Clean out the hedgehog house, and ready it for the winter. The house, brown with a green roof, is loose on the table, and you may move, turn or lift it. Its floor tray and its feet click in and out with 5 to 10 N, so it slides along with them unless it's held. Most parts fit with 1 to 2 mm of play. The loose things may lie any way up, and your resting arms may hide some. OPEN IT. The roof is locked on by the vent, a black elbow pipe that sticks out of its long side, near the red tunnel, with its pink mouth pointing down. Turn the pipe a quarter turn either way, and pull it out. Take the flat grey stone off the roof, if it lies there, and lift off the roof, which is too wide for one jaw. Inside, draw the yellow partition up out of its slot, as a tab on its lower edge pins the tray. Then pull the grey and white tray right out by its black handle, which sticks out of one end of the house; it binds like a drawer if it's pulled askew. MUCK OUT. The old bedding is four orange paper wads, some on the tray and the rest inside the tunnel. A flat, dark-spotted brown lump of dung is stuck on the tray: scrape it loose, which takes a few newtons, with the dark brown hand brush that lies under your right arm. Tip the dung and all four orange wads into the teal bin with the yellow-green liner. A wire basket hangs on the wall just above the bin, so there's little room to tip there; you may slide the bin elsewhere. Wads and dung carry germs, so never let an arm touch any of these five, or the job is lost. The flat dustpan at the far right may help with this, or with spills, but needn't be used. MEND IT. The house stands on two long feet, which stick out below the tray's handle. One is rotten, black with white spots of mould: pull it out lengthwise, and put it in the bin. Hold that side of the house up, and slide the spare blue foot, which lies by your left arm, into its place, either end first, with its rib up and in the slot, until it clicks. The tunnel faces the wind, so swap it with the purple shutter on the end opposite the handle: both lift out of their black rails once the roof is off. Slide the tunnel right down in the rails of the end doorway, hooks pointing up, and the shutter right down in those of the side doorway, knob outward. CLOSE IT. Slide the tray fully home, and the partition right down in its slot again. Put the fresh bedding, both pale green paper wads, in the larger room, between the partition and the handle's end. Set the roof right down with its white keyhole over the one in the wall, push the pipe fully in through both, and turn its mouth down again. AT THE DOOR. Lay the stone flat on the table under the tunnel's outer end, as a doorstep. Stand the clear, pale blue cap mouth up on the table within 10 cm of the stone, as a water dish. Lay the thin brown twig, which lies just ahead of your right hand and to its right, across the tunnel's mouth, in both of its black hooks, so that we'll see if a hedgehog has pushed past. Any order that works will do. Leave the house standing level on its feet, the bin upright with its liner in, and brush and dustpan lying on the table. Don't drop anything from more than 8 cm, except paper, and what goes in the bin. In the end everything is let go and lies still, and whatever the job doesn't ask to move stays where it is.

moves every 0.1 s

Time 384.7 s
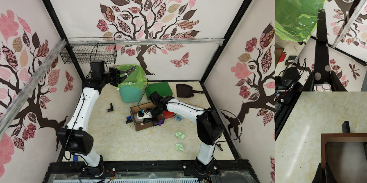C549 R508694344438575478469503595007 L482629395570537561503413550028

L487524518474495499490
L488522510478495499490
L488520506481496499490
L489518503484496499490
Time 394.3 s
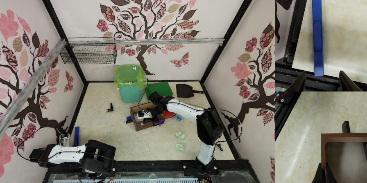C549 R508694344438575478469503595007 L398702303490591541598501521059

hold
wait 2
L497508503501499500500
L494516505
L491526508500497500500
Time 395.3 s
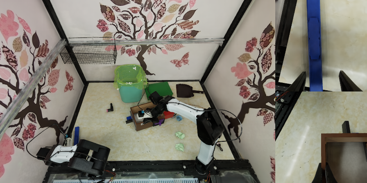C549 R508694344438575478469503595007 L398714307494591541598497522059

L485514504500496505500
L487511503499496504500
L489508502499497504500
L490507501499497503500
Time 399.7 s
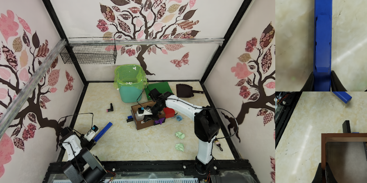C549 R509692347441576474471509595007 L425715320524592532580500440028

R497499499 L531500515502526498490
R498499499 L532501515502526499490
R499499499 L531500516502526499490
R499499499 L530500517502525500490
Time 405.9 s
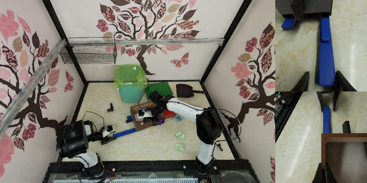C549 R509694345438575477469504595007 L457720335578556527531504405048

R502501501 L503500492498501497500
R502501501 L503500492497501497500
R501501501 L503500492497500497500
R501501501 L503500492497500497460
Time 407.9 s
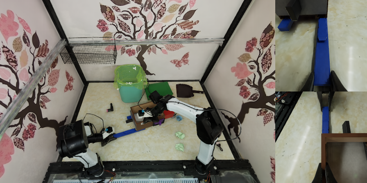C549 R509694345438575477469504595007 L459720332580554527531501405028

L501500503
R501501500501501500495 L500500505
R501502499 L500500504
R501503498502500500495 L500500504
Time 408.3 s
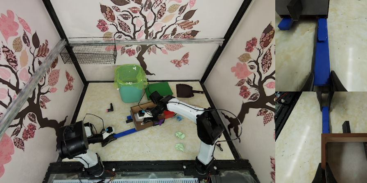C549 R509694345438575478469503595007 L459720332580554528533499406028

R501503499503501500495 L500500504
R501502499 L500500504
L499500504
L502500505
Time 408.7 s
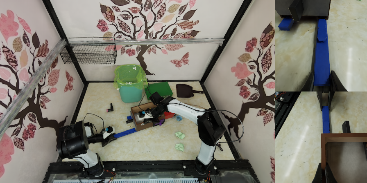C549 R509695344438575479469501595007 L459720332580554527533499406028

L505499506
L508499506
L509498506502500501490
L508498506
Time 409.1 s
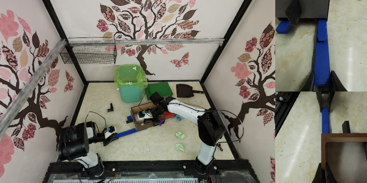C549 R509695344438576480470501595007 L462720333580554527532500405028

L507498507502499500490
L505497507
L505497507
L506497507502500499490
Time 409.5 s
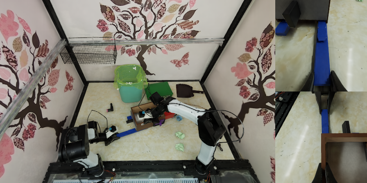C549 R509695344438576480470501595007 L464720333580554527533499405028

L506497507
L504497506
L503497504
L501497503
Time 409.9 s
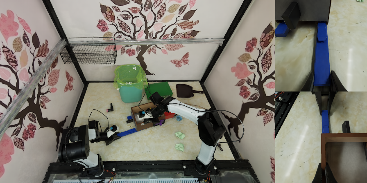C549 R509695344438576480470501595007 L466720334580554527533499405028

L501497503
L501497503
L501497503
L501497503
L501497503
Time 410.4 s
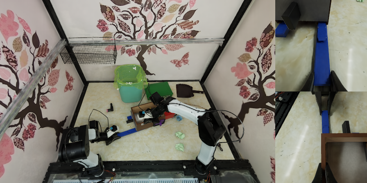C549 R509695344438576480470501595007 L466720334580554527532499405028

L500497503
L500497503
L500497502
L500497502
L500497502
L500497502
L500497502
L500497502
L500498502
L500498502
L500498501
L501498501
L501498501
L501498501
L500498501
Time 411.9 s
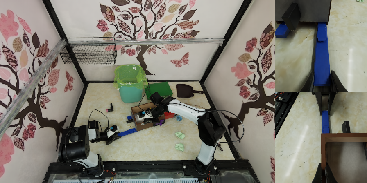C549 R509695344438576480470501595007 L466720335580554527532500405028

L500498501
L501498501
L505498502
L508498504
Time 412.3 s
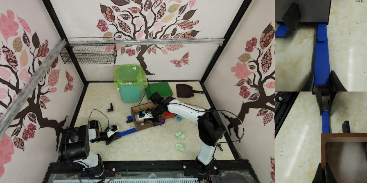C549 R509695344438576480470501595007 L466720335580554527532500405028

L511498506
L512499506501500499490
L512500506
L511501505
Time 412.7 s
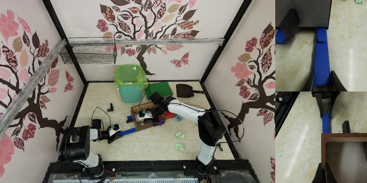C549 R509695344438576480471501596007 L470719336581553526530501405028

L512501506
L511501506
L511502507501499501490
L511502507
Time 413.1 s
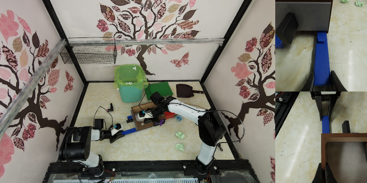C549 R510695345438576480471501596007 L473719337581552526530500405028

R498501500 L512502508
R496501499 L513502509502500502490
R491499497500497503495 L513499509503501501490
R486496495499496505495 L513497510504501500490
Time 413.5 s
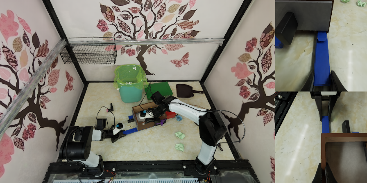C549 R512695345439577481471501596007 L475720338581553525531499405028

R484495494499496506495 L511496509505501499490
R481493493499495508495 L512494509506502499490
R478490492499494510495 L513493510506502498490
R478490492499494510495 L512492510507502498490
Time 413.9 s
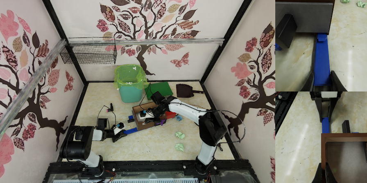C549 R512695345439577481471501596007 L477720338581553525530498405028

R474488491499493512495 L514491511508503498490
R472486489499492513495 L514489511508503497490
R471485489499492514495 L514489511509503497490
R471485489499492514495 L516487512509504496490
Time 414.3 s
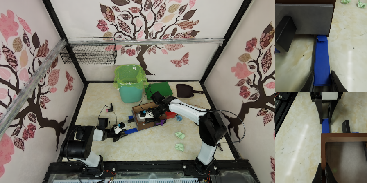C549 R511695345439577481471501596007 L478720339581553524530498405028

R471485489499492514495 L518485513510504496490
R471485490499492514495 L519483513511505495490
R477487495499494512495 L516484514511504495490
R481489497500494511495 L517485516512503496490
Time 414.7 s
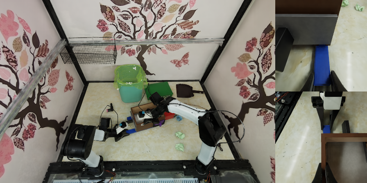C549 R509694343438575479470502595007 L481719339583551523528497404028

R484490498501495510495 L519486516511503497490
R486491499501495509495 L520486516511503498490
R488493500501495508495 L519487517511502498490
R489494500501496507495 L519488517511502498490
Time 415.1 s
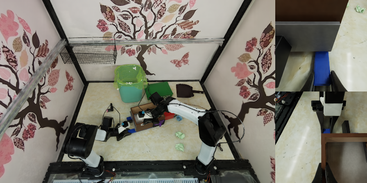C549 R509694343437575479470503595007 L484719340583551523528497404028

R491495501501496506495 L520488517511501498490
R491495501502496506495 L520488517511501499490
R491495501502496506495 L519489517511501499490
R488493500502495508495 L518487517512501498490
